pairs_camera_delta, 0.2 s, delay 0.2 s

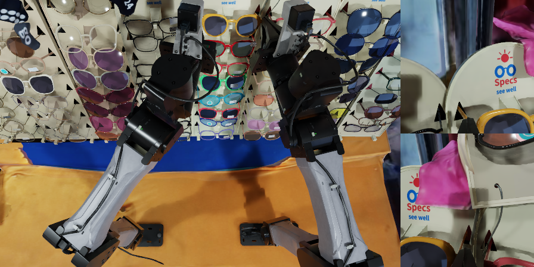R 133 -224 506, -25 -93 28, 97 -22 14, 0. L -6 -218 485, 20 -94 28, 98 20 -3, 0. Camera 903, 2 -33 -94

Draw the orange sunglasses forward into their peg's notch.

R: position x=-23 y=+15 z=+13 rotation rx=-2.5 ry=+0.3 rz=-6.1 | L: position x=+15 y=+13 z=+18 rotation rx=-3.3 ry=-2.2 rz=+4.4
